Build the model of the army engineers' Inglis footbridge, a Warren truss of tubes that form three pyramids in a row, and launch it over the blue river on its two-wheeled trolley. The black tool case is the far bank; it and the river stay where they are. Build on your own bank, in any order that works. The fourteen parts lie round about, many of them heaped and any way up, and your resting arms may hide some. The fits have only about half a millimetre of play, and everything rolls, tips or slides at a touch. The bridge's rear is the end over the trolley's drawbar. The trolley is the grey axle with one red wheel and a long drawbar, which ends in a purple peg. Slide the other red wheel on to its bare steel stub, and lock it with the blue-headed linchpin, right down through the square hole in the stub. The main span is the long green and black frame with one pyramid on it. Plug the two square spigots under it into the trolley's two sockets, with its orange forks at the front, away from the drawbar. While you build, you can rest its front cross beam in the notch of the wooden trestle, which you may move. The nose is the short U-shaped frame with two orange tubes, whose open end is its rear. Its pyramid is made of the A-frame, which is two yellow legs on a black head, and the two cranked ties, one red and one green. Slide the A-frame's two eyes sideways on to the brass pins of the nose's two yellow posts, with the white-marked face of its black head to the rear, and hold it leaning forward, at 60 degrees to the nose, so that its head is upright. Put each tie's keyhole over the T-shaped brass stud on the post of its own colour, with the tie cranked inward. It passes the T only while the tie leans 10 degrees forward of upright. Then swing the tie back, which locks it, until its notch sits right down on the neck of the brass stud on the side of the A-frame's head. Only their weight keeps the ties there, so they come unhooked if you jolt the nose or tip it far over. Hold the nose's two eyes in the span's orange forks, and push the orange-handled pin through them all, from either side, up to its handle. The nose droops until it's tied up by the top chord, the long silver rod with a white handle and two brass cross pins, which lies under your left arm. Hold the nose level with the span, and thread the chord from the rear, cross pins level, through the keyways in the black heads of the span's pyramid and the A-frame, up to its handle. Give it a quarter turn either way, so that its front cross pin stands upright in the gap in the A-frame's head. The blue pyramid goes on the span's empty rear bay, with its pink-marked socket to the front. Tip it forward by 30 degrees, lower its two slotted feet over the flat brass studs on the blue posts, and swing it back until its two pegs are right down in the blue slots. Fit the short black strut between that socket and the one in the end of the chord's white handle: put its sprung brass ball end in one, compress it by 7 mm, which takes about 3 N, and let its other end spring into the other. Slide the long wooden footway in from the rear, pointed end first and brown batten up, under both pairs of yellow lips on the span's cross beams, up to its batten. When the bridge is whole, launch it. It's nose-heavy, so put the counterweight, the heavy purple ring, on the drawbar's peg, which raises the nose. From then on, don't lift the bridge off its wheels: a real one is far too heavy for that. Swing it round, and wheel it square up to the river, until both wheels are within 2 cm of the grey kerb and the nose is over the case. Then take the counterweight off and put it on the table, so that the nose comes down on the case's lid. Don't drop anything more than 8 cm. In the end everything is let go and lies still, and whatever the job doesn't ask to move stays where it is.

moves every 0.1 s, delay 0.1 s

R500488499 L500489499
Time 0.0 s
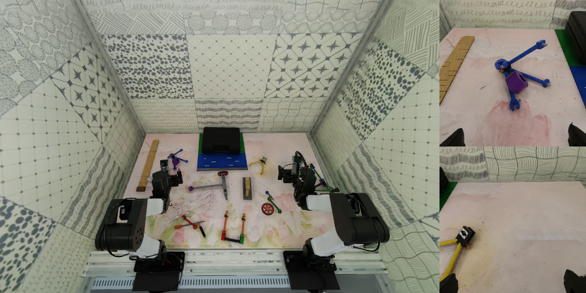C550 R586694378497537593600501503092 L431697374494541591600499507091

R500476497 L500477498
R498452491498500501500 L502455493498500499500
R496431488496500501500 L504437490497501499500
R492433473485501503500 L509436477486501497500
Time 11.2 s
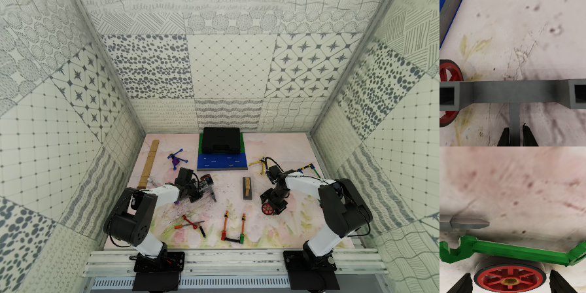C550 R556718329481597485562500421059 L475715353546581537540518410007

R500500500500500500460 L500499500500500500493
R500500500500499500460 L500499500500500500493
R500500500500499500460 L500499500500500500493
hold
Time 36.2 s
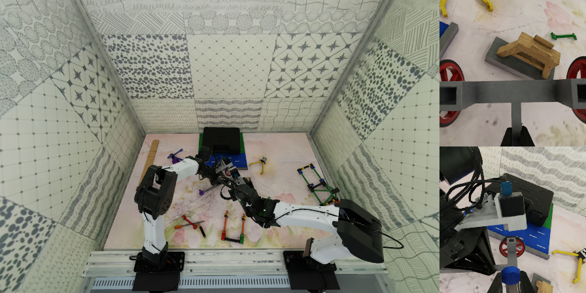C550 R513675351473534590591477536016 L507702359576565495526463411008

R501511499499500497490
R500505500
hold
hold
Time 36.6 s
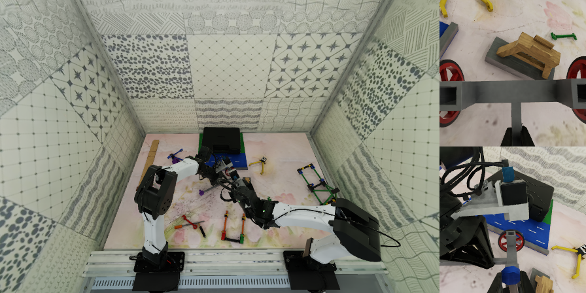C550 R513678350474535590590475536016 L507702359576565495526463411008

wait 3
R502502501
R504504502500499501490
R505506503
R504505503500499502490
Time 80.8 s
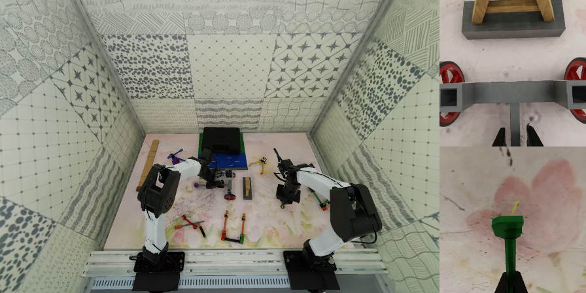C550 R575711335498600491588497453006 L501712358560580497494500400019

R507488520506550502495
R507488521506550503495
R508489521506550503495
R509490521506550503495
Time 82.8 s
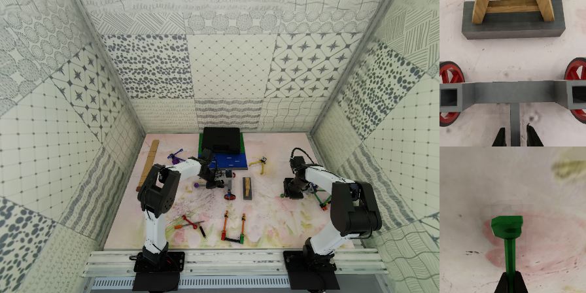C550 R581714345490599503502503400007 L501712358560580497494500400019

hold
R500503500
R500506500
R500508500
R499509500
R498509500
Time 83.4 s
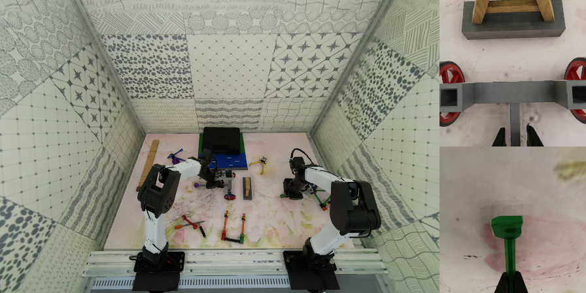C550 R581716345490599503501503400007 L501712358560580497494500400019

R497509500
R498506500
R498504500
R499501501
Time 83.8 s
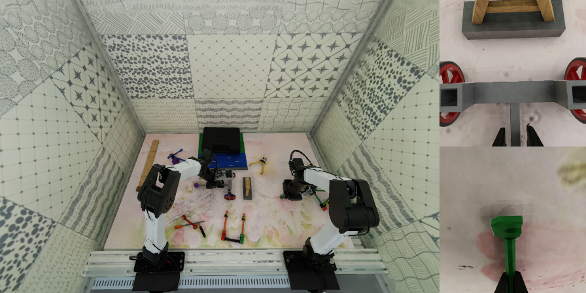C550 R581718345490599503501503400007 L501712358560580497494500400019

hold
hold
R498501499
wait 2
R499501499499499500514
R499500499499499500512
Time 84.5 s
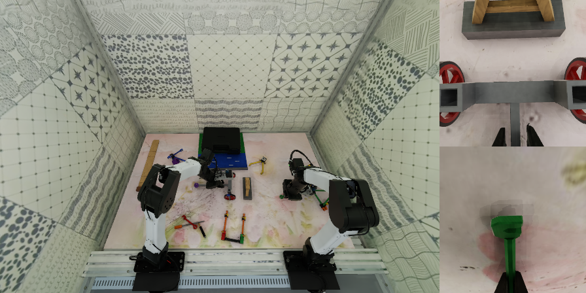C550 R581718345490599503500503400008 L501712358560580497494500400019

R499500499499499500510
hold
hold
hold
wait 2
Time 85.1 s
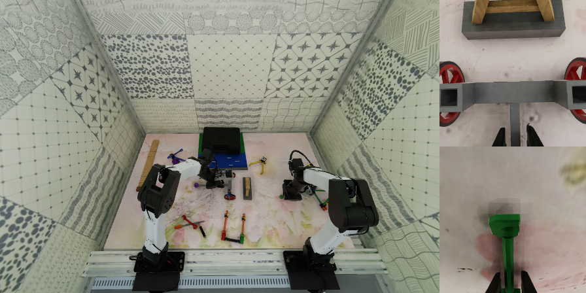C550 R581719345490599502501502400018 L501712358560580497494500400019

hold
R500499502
R500499502
R500499503
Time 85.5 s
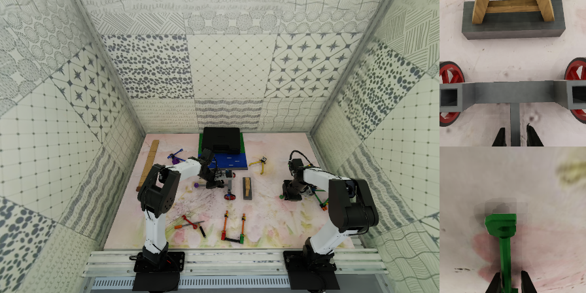C550 R581719344490599502501502400018 L501712358560580497494500400019

R500499502
hold
hold
hold
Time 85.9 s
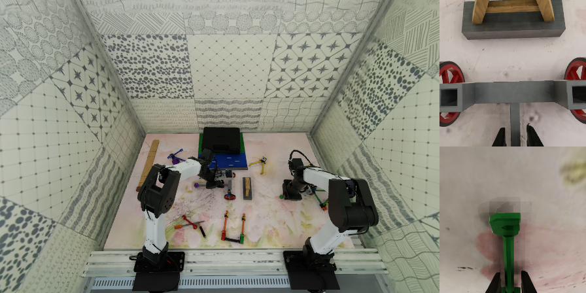C550 R581718345490599502501502400018 L501712358560580497494500400019

R502490503501501500500 L494492502501498500500
R504480504502502500500 L488483505501496500500
R498472509503491497500 L479475500500493501500
R493468511504481495500 L470469496498489502500
R489475514504470494500 L453468488497483506500
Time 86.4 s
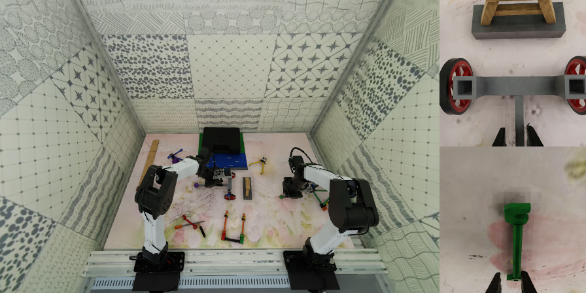C550 R580713348491600503507504400018 L498705360561579502498504400019

R489484514504463493500 L439474478495477510500
R491492514503460491500 L425480473493470513500
R493498515503458490500 L420482473492466514500
R492499516503456490500 L426486476492467513500
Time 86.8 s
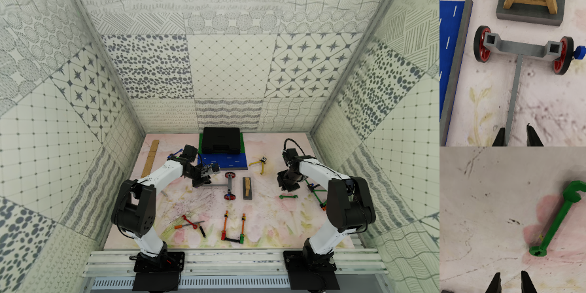C550 R574709354494600505544507411018 L478693355554582517523505403019

R493497518504455489500 L434491478491469511500
R493496520505454489500 L450499480491476509500
R493496521505453488500 L461504481491481507500
R494497520504453487500 L476508485492488505500
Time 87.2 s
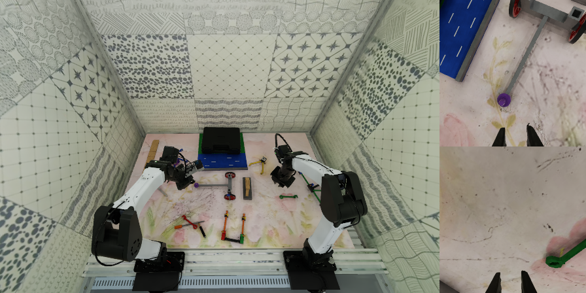C550 R570708359499600508579506440018 L462687352543586528546505412019

R494497521504453487500 L485510487493492504500
R493497521503453486500 L491510490494495503500
R493497521503453486500 L493509491495496503500
R493497521503453486500 L493508492496497503500
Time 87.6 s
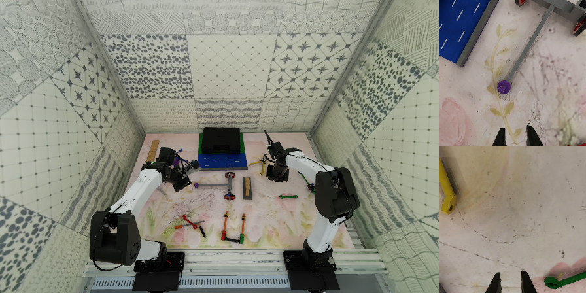C550 R566707365505599511598497482018 L460687351541587527550504413019

R493497521502453485500 L493508493496497503500
R493497522502453485500 L494507494497497502500
R492497523502453484500 L496504496498498501500
R492497523501453484500 L498502498
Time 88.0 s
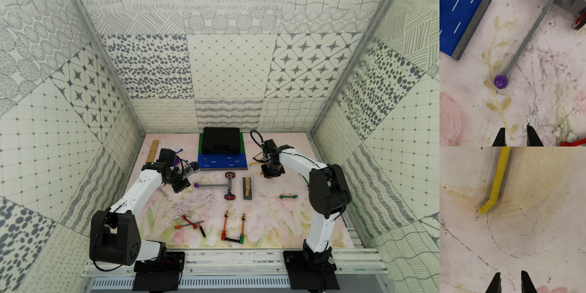C550 R563706370511598515595485528018 L459690349538589525552502414019

R492496524501454483500 L499500500
R491496524500454483500
R491496524500454482500
R490496524499454482505
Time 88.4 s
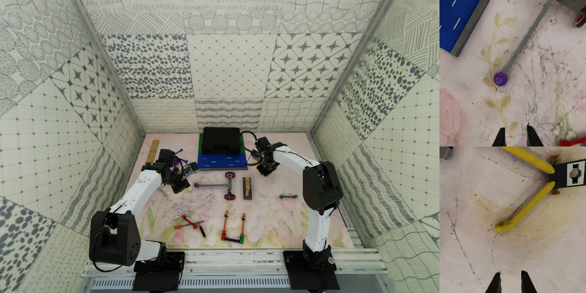C550 R559705377516596521569474567018 L458690349538589525552502415019

R490497524498455481505
R488497525498455480500
R488497526497455479500
R487499527497457479500
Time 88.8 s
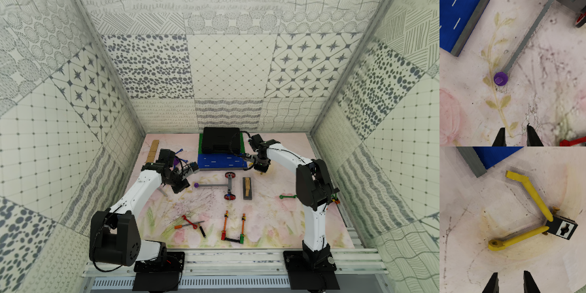C550 R554705385521594528528467590022 L458690349538589525552502415019

R487500529496458479500
R491503526497465481500
R493507523497472484500
R500509517498483489500
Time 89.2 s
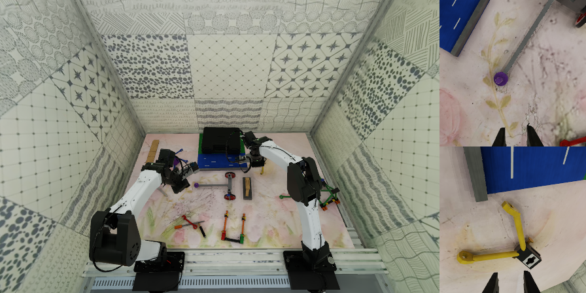C550 R549705393524591533488469594022 L458690349538589525552502415019

R505511513499491493500
R506508508500496496500
R505504507
R504502507
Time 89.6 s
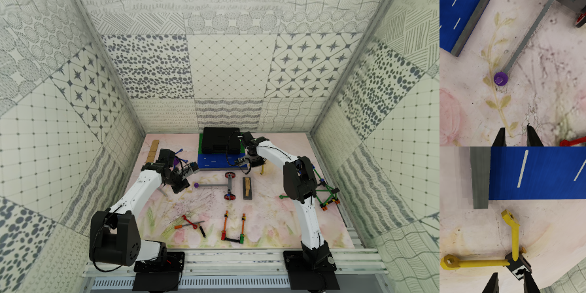C550 R549707395526591533478472593022 L458690349538589525552502415019

R504502506
R504502506
R504502506
R503502505
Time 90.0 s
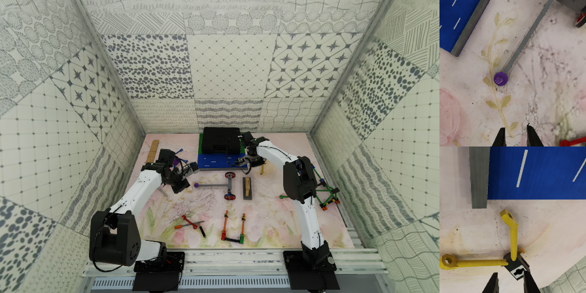C550 R549707396526590534477471593022 L458690349538589525552502415019

R502502503
R502502502
R502500501
hold
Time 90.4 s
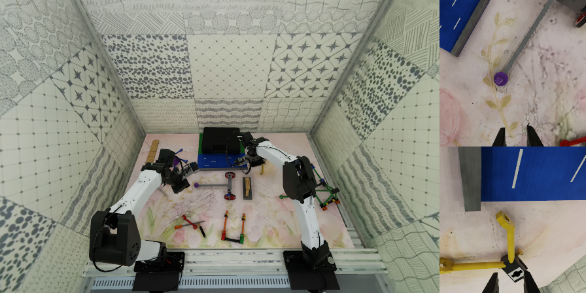C550 R549708396527590535477471593022 L458690349538589525552502415019

hold
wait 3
R501507502
R502513504499501500500
R502514505
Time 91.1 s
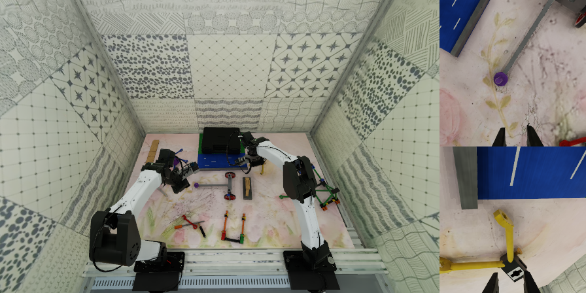C550 R550709397527590535478470593022 L458690349538589525552502415019

R502515505
R500510506
R499506507
R499503507
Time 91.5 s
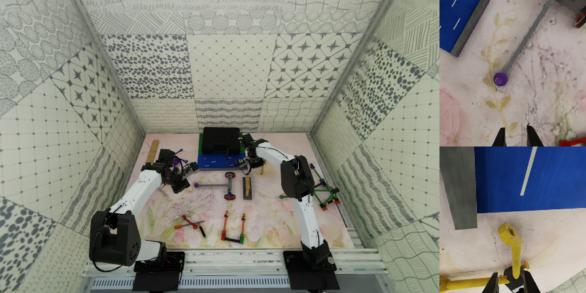C550 R551714397528590533479473594022 L458690349538589525552502415019

R499504506
R499506505
R499508505
R499508505
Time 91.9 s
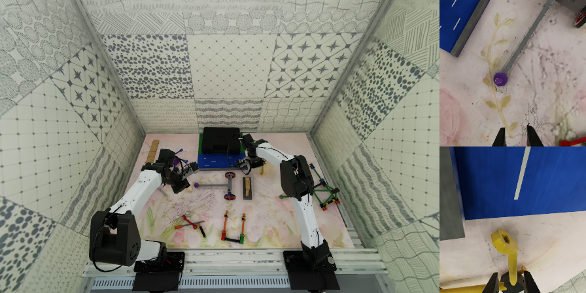C550 R551716399528590533479472594022 L458690349538589525552502415019

R499505504
R499502503
R499500502
R498500502
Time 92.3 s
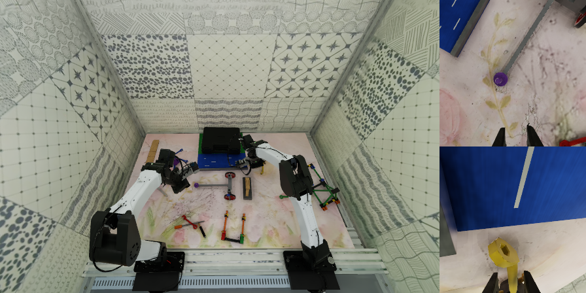C550 R551717399528590533479472594022 L458690349538589525552502415019

hold
hold
hold
R499500500500499500478
R499500500500499500478
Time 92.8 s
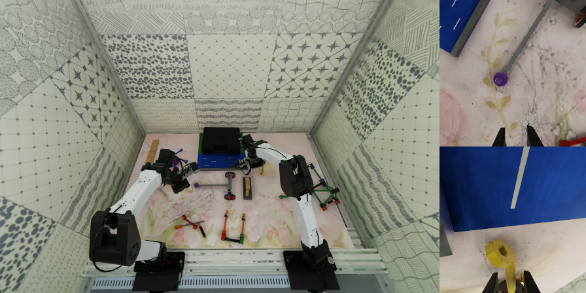C550 R551717400528590534478471593009 L458690349538589525552502415019

R499500500500500500492
R499500500500500500494
R499500499500500500494
R500500499500500500494
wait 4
R499488500 L515497502505504502500
R499476501502500501494 L531495503511508503500
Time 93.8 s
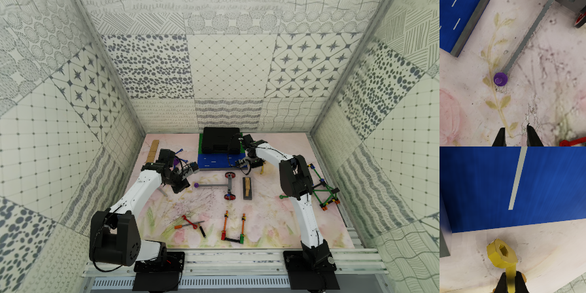C550 R551717400527590534478471593007 L459689349538589526552502414019

R496467493503507503494 L545495502518514507500
R494460485504514505494 L549494502524516510500
R498459476504526508494 L547491508530516512500
R500457472506534511494 L546489513534516512500
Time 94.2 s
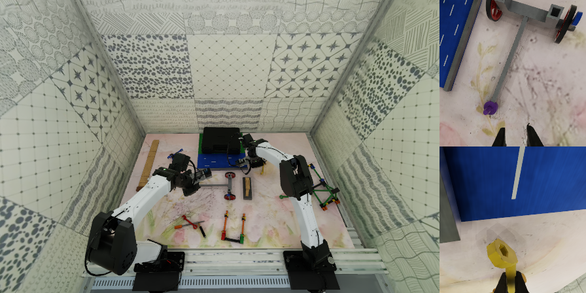C550 R551714397529591530488472595007 L476690346539586532531521407019

R501457470507541513494 L544487517537517512500
R503459469508544513494 L544486518539518511500
R502462467508546514494 L544483519541519511505
R500464467508546514494 L546482520541519510505
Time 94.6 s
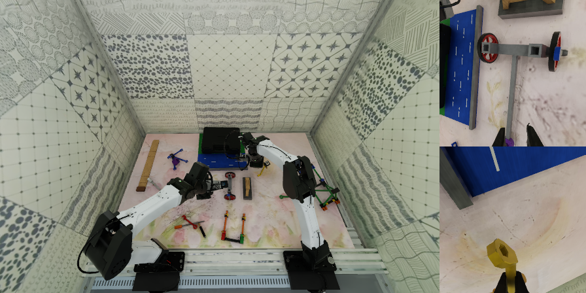C550 R552706389530592524529467590007 L491689346541577548504551414021

R499464466508547514494 L550481520541520510500
R500466465507547514494 L552483519540520511500
R500468464506547514494 L555482518539519510500
R500469464506547514494 L558481517539519509500
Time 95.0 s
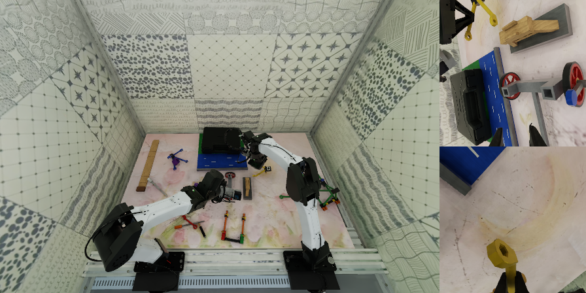C550 R552700382528595517568468566007 L507688349547563561477576439023

R498470463506547513494 L550481517533514506500
R495470462506547513494 L543480518527510503500
R489471463506545513494 L530477521519504499500
R485472464506544513494 L522476522514500497500
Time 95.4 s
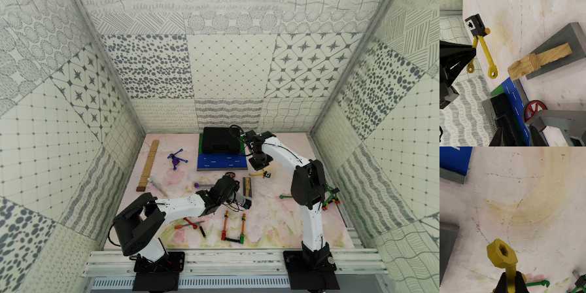C550 R551694373523597511592475529007 L520690351553554566462584462023

R480476471505540512494 L514478517510498496500
R478480476504536511494 L509483512507498496500
R480485483503529508494 L506487508505498497500
R481485490504524507494 L505488507504497497500
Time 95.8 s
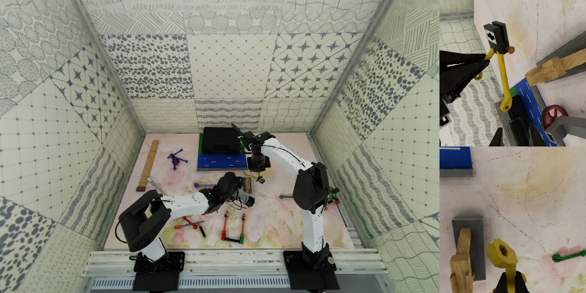C550 R544691366517598508599484495007 L522687354554550568462586467023

R488486494504516504494 L505489506504497497500
R494489495502510502494 L505489507504497497500
R499492495501506501494 L504490506503498497500
R500492496501503500494 L504492504502498498500
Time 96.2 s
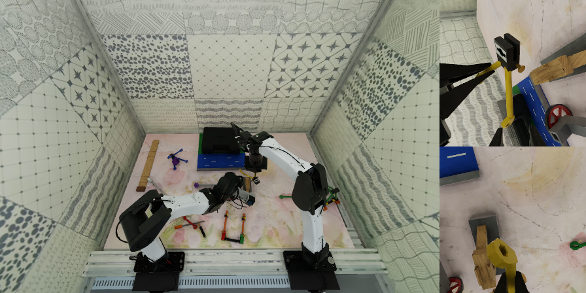C550 R541689366514599508598487483007 L523686355554547570464588468023

R500492497 L502496501
R500492497
R500492497 L501501499
R500493498 L500502499
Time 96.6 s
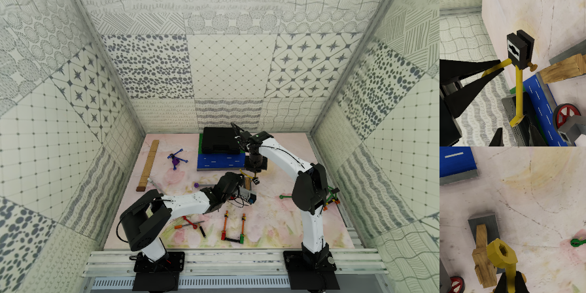C550 R541689365514599508597487481007 L523684356553546571465589469023

R500494499 L500502499
R501494500
R501494501
R501495501
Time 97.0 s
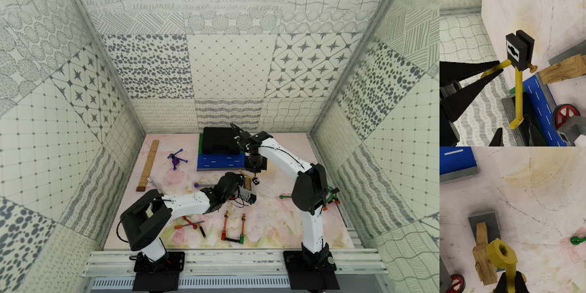C550 R541689365515599508597487481007 L523684356553546571465588469023

R501495501
R501497501
hold
hold
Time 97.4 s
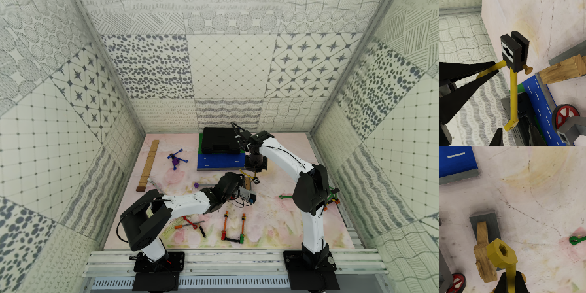C550 R541687365514599509597488481007 L523684356553546571466589469023

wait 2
L503503505
L505505510501499501500
L507506514
L505503514
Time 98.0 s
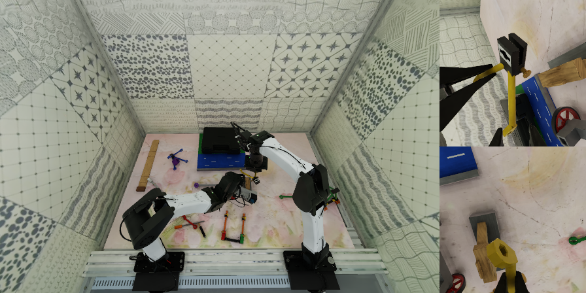C550 R541687365515599509597487481007 L525687357553547571464588468023

L505499513
L504496512503499498500
L504496513503499498500
L503498513503499499500
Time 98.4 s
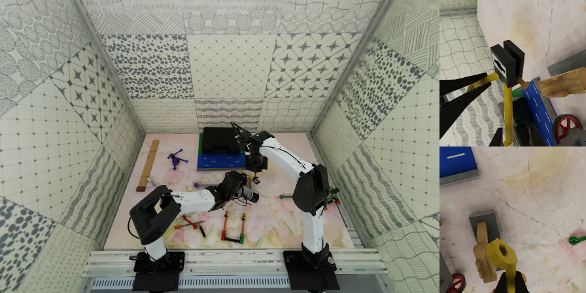C550 R541687365515599509597487481007 L527688359553547571464588468023

L502498514
L501497512
L499496509
L499495507
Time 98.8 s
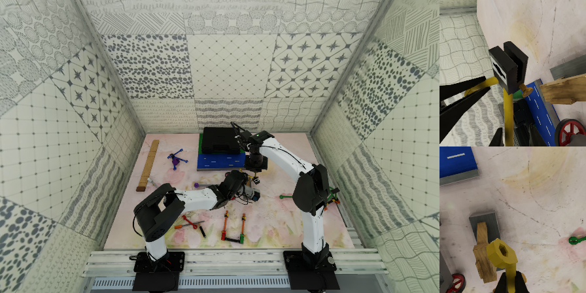C550 R541687365515599509597487481007 L528689360552547571465588468023

L499495507
L498495507
L498495507
L499496506
L500497503
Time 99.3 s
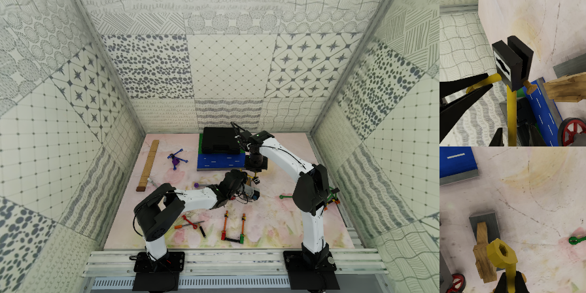C550 R541687365515599509597487481007 L528688362552546572465588469023

hold
hold
hold
hold
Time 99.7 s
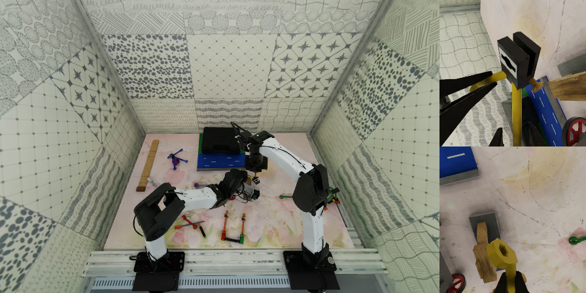C550 R541687365515599509597487481007 L528687362552545572465589470023

L500501499499500500477
L500501499499500500477
L500501500499500500492
L500501500499500500494
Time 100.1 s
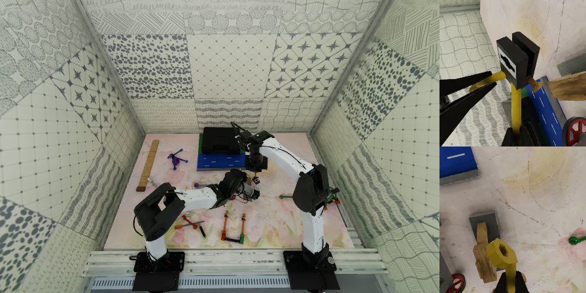C550 R541687365515599509597487481008 L528688362552545572465589470007

L500501499499500500494
L500501499499500500494
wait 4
R500501500499500500514
R500501500499500500512
R500501500499500500510
hold
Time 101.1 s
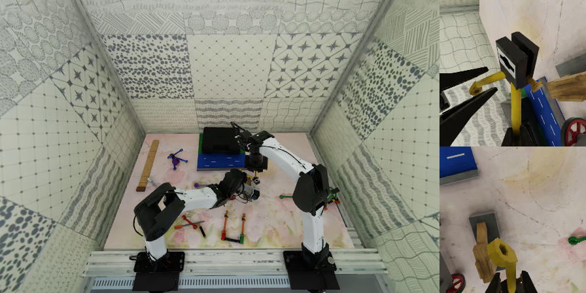C550 R541687365515598509597487481018 L528688362552546572465588469007

hold
hold
hold
R500502499
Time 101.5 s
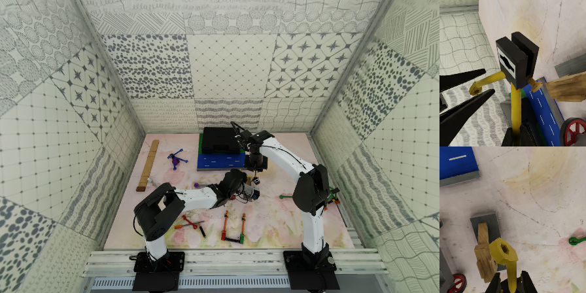C550 R541687365514598510597488481018 L528688362552546572465588469007

R500503499
R500503499
R500503499
hold
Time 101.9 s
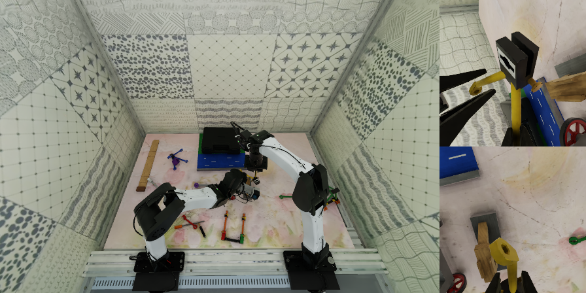C550 R541687365514599509597487481018 L528688362552546572465588469007

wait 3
L495512503497497499494
L489526504494494498494
L465521501489488495494
L441512495486483493494
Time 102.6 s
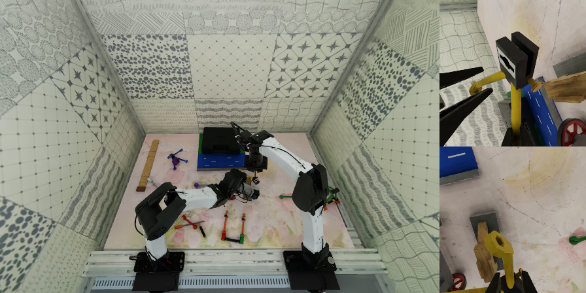C550 R541687365514599509597487481018 L525692363550548572467587464007

R498493500501500501500 L420502487482477490494
R496485501501499501500 L413489483480472486494
R491477488501493502500 L410494480478468485494
R488472474500488502500 L409505477475466486494
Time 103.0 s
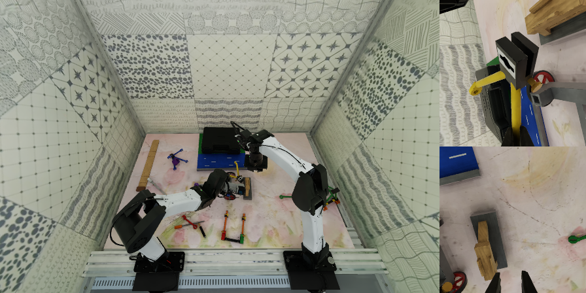C550 R540685366514599510598488481018 L500687361538553576490584446007

R481488448499476503500 L407516473474464487494
R476498432500467505500 L406519471474462488494
R473506427502460509500 L406519469479463491494
R467509437504457513500 L407518468483465493494
